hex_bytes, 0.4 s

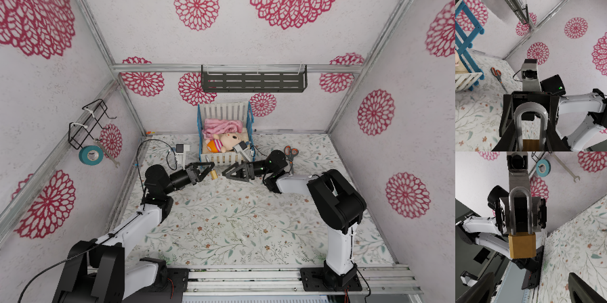R -9 578 368, -97 -7 -25, -22 76 61, 80. L -70 535 380, 87 -3 49, 31 -75 -59, 28. Camera 804, -1 77 64, 100 1 0

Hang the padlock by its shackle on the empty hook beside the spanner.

89B93464D6149BA8E62019507186B3AD0943885FFF
